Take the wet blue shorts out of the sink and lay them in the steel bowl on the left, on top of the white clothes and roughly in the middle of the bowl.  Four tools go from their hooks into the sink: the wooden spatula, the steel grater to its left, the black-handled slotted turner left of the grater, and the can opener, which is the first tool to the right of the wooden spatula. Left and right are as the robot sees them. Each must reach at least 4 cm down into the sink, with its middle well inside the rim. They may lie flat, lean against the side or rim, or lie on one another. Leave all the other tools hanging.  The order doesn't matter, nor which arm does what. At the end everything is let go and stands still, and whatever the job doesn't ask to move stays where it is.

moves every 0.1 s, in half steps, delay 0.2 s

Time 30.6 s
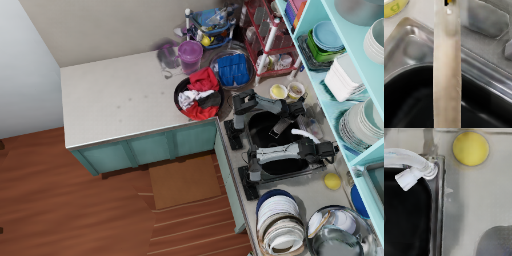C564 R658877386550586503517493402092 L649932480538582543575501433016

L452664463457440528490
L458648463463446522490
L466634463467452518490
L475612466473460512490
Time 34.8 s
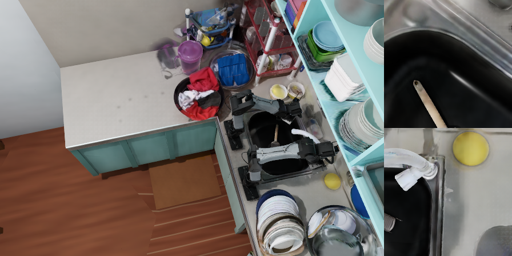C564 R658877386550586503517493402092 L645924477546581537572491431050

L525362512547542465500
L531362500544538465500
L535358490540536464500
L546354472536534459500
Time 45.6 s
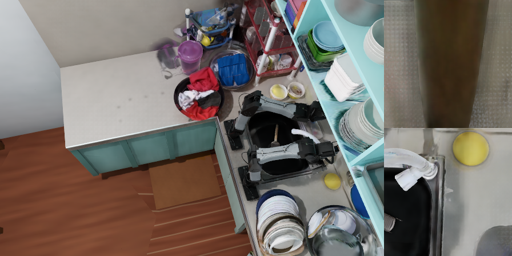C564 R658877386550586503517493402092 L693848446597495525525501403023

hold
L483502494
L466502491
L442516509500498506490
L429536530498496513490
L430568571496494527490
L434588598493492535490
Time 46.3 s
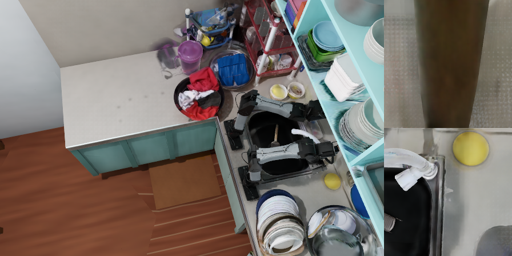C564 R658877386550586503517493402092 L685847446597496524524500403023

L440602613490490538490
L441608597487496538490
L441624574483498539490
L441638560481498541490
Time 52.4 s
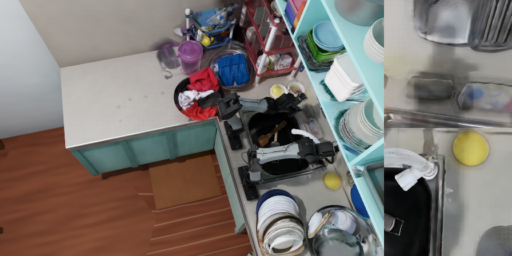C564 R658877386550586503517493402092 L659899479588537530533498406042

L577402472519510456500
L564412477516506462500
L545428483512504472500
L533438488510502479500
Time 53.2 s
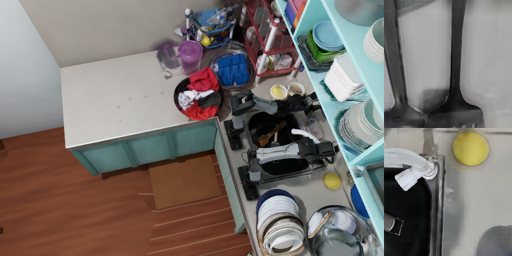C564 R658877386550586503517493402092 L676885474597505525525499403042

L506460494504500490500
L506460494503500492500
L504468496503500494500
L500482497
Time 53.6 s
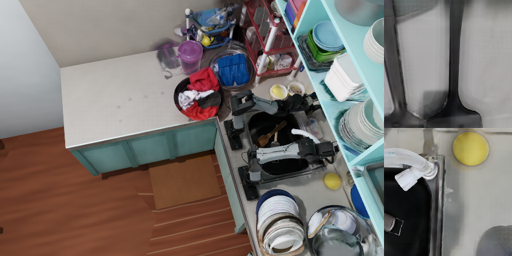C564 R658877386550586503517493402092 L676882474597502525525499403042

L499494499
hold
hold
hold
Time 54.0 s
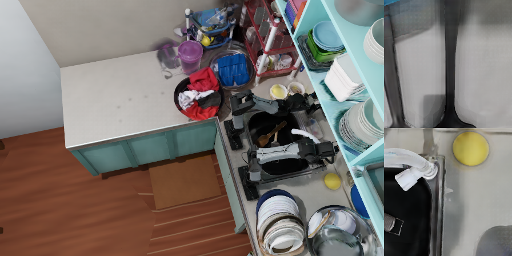C564 R658877386550586503517493402092 L677880474597501525525500403042

L499496501
L499496499
L497494500
L497496500
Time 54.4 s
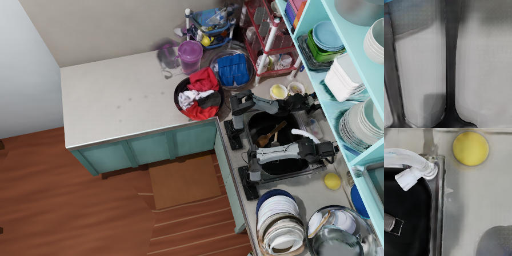C564 R658877386550586503517493402092 L677881474597501525525500403042

L497494500
L499494499
L499494499
L510494502
L521494504
L552498510
L580516516
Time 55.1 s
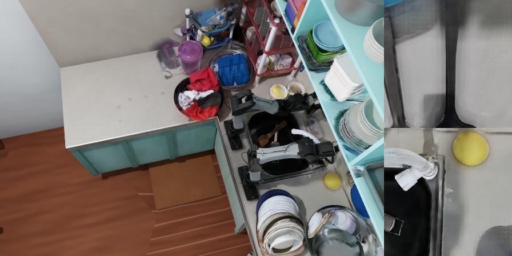C564 R658877386550586503517493402092 L677878474597499525525500403042

L585532518499500507500
L573532515
L551522512
L537520512
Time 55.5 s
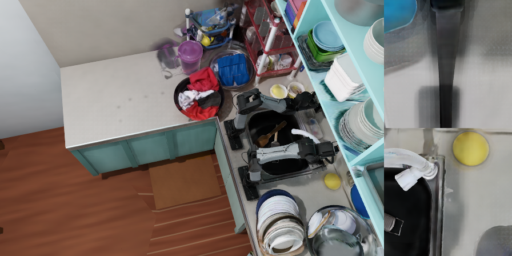C564 R658877386550586503517493402092 L689877475597499525525500403042

L525524512
L523528512
L517530511
L514530511
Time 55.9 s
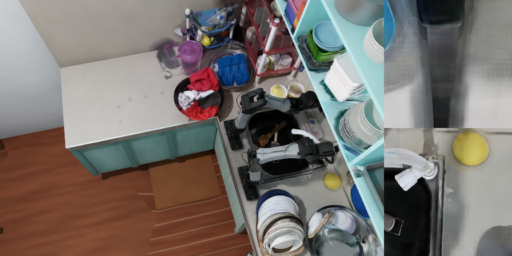C564 R658877386550586503517493402092 L693876475597498525525500403042

L511530511
L511530511
L511530511
L511530511
L510524507499500504460
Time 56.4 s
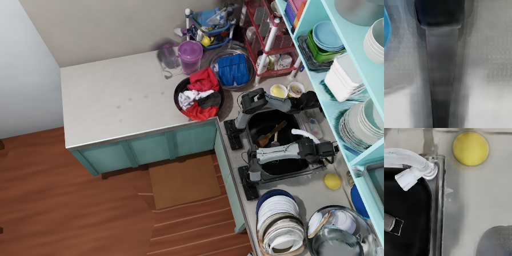C564 R658877386550586503517493402092 L693877476597499525525500403042

L504512501500502503460
L504506499500502500484
L503506500500500500488
L503508500500500500488
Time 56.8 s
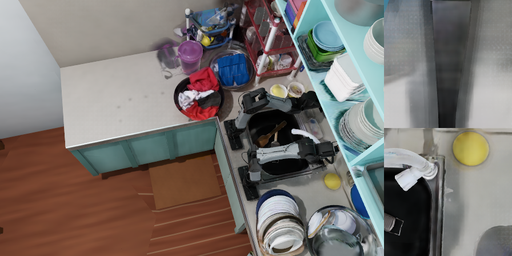C564 R658877386550586503517493402092 L694879477597500525525500403013

L503508500500500500488
L503508500
L503508500
L503508500
L503508500
L503508500
L503508500
L503508500
L503508500
L503508500
L503508500
L503508500
L503508500
L503508500
L501496499
L499484499
L499472493497500500490
L499462490
L499452487494500494490
L497442486493500490490
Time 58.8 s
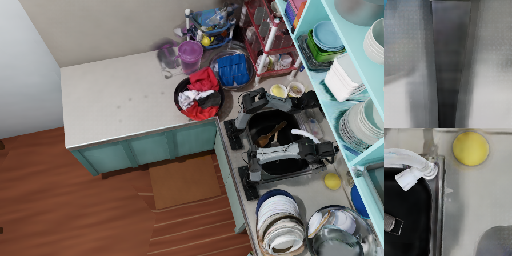C564 R658877386550586503517493402092 L694879477597503525525500403013

L492438483492500486490
L487430481493500482490
L478428480495500480490
L469426480496502479490
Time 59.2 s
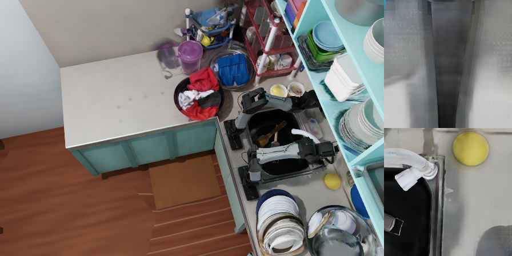C564 R658877386550586503517493402092 L694878476596505526526499403013

L459430481499500479490
L451440484499500482490
L459464484497500489490
L470482487497500494490
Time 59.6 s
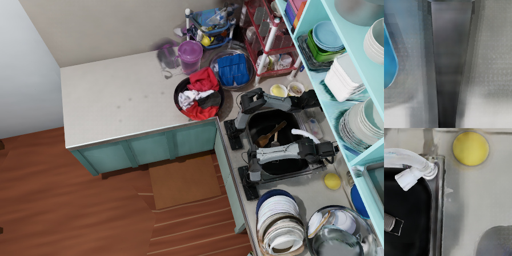C564 R658877386550586503517493402092 L691871475597498525525497403013

L479490490
L479490490
L479490490
L479488490
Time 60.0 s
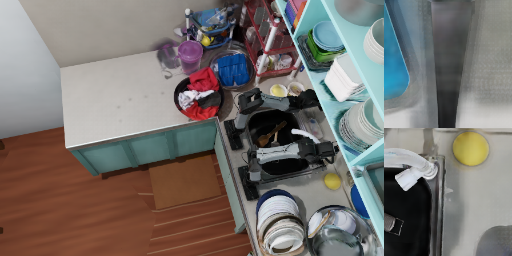C564 R658877386550586503517493402092 L690870474597498525524497403013

L485486493497498494490
L489488497
L494496500
hold
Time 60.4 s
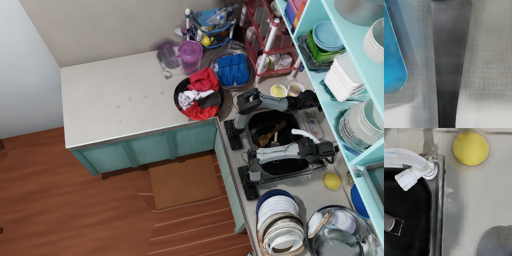C564 R658877386550586503517493402092 L688869473597496525524495403013

hold
hold
hold
hold
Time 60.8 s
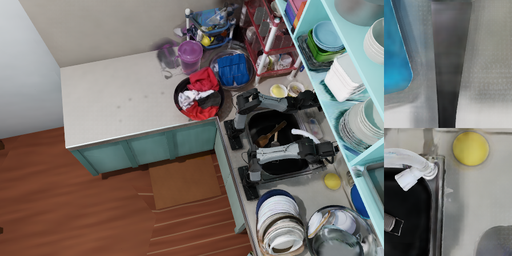C564 R658877386550586503517493402092 L687869473597496525525495403013

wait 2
L483500497
L465500493
L439514495501498510490
L424526499501496518490
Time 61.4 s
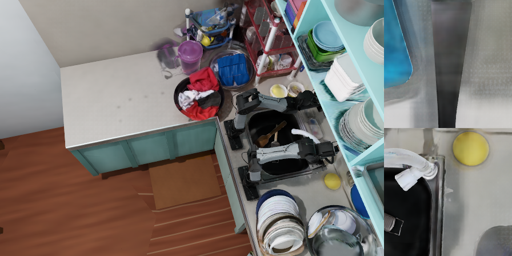C564 R658877386550586503517493402092 L685870473597497525525495403013

L415562513498490535490
L415592525497486545490
L423616536491478548490
L430628543485472548490
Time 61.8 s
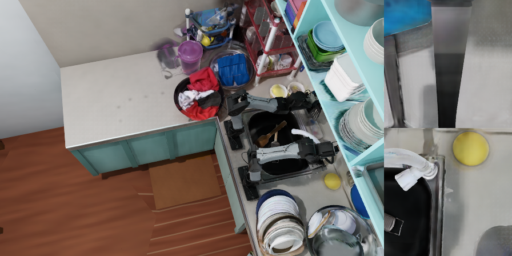C564 R658877386550586503517493402092 L671878472595514528528498404013

L434634550481466546490
L434636553480462545490
L436636546478462541490
L437638539477462539490
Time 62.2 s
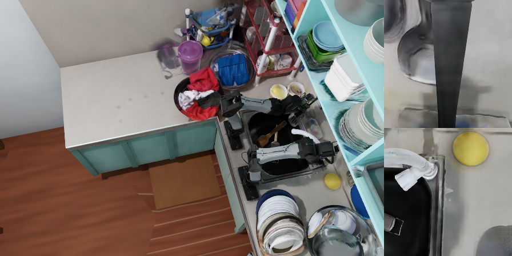C564 R658877386550586503517493402092 L659899476582543537540501408013

L440646528476462541490
L443656519473460544490
L445664507471460542490
L446662494470460541490
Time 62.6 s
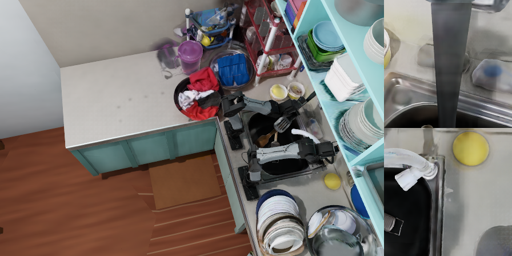C564 R658877386550586503517493402092 L650920479564564543555501416013

L445664484469460539490
L445662478470462538490
L446652477471464534490
L454640476473468529490
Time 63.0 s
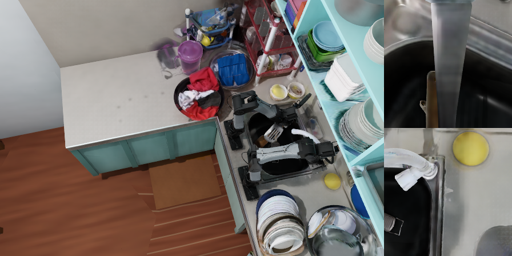C564 R658877386550586503517493402092 L643944477540582541569503427013

L466612477477474522490
L473592479481482518490
L480568483487488513490
L483556486489492511490
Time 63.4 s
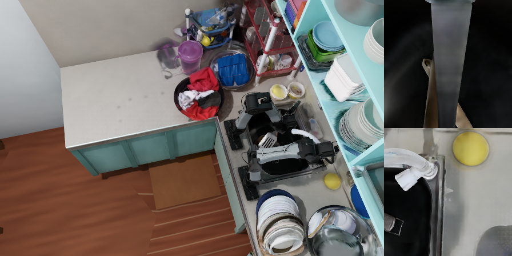C564 R658877386550586503517493402092 L639962474524590536578504437013

L483546489491494511490
L482540490493496510490
L485530493494496508490
L484526496496498510490
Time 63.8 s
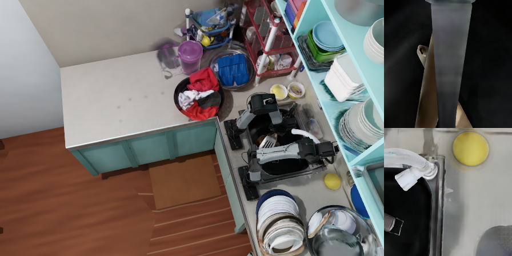C564 R658877386550586503517493402092 L638967473522591534580503440013

L483524497496498510527
L483524497497498511527
L483522497498500510519
L483522497498500510500
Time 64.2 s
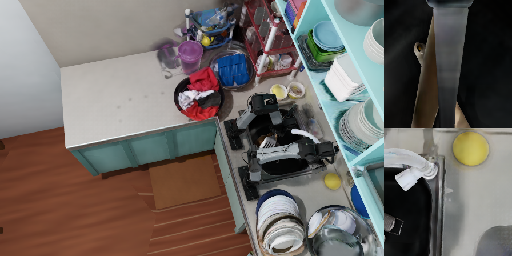C564 R658877386550586503517493402092 L638967473522592533580502440039

L487516498499500507500
L492510497
L494506497
L496504499
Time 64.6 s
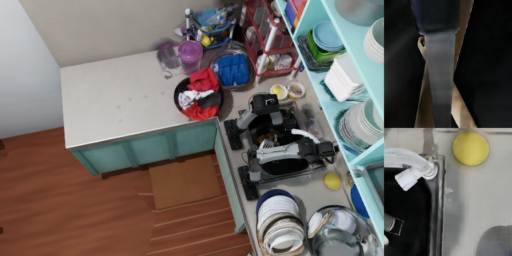C564 R658877386550586503517493402092 L637969473519592533580504440039

hold
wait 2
R508498506501500493500 L496486501
R514494511504500487500 L496470504501504499500
R529488524507502473500 L496428507504508493500
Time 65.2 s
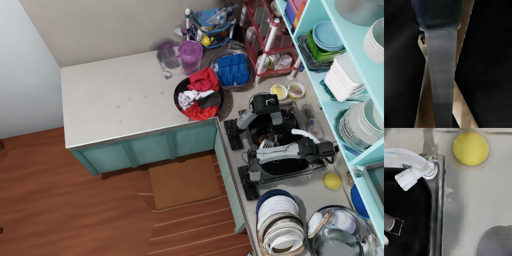C564 R659877386551586503517493402092 L636970472518593532580505440039

R536482540512504461500 L500388508509512486500
R545478554515504452500 L500360517510518482500
R549482556517508452500 L494354523513524482500
R562492560516508453487 L488352534514532483500
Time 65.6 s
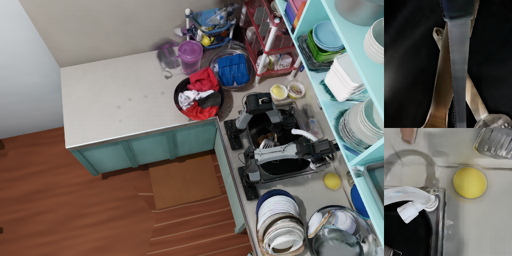C564 R668872392571570507517493402092 L633957472520592532578505437039

R572502561516510456487 L488350545514536480500
R580510564513510459476 L495350549514540480500
R583516564513510462482 L500352545513542479500
R580524556510510470481 L502372537511540483500
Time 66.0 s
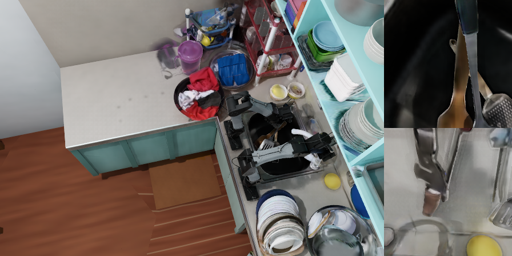C564 R681867405590541514516497401071 L626936478528590533570505428039

R572538547507510482489 L503390528510538485500
R551536532503510489490 L507416518509532489500
R534526520501508493495 L507432513509526489500
R517518506501506499500 L510450507506518489500
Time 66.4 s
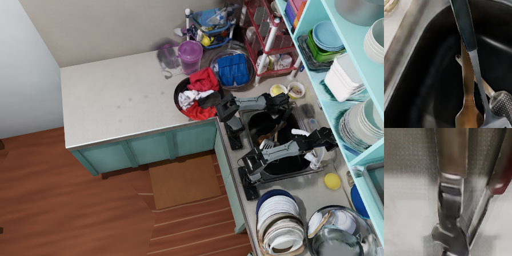C564 R694867414597522514514500401050 L624921484537588531559504419039

R507516501 L510458504506512489500
R504514501 L511464506506508489500
R504514501 L510464507506506489500
R504514501 L510464507506504489500
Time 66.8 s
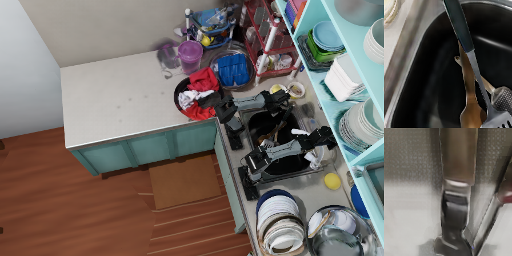C564 R695868415597520513513500401048 L624919484539587529554505416039

R503514503 L510464507506502489500
R501514501 L508470506504502490500
R501510501 L504484504
R500504500 L501494501
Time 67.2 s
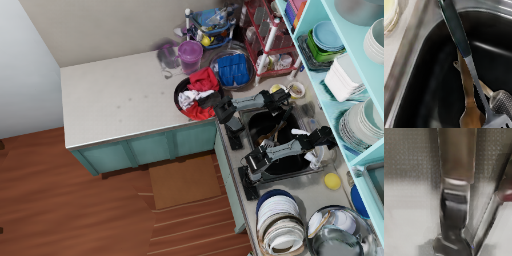C564 R695869415597521512512500401048 L625916484543585530553504415039

L501498501
hold
hold
hold
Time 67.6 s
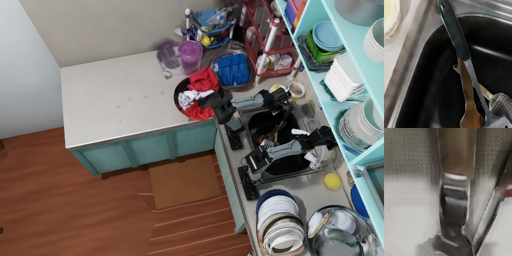C564 R696870415597521511511501401048 L625915485543585530552504415039

hold
R511500503
R523500503
R552498508
R573488509
R576472509501500493500
R565466503503500492500
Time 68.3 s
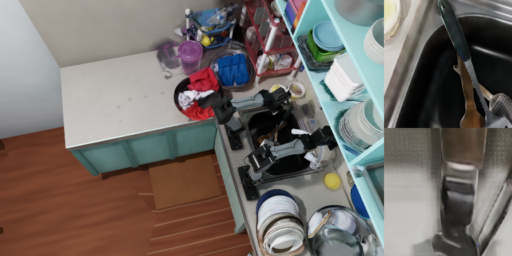C564 R702874417596525511511500401048 L625915485543585530552504415039

R547464502503498492500
R534462500503498492500
R523464500501496493500
R517466497501496493500
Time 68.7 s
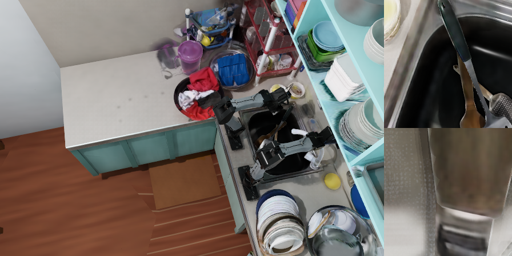C564 R710874419596524510510500401048 L625915485543585530552504415039

R513468496501498493500
R510472496501498493500
R510470496501498493500
R509470494500498494500
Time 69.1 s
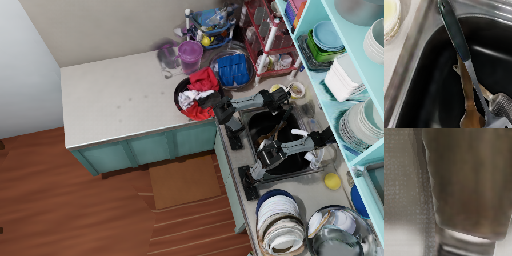C564 R711874419597524510511500401048 L625915485543585530552504415039

R507472496500498494460
R506478497501498496460
R501490499499498499475
R501492501499498499477
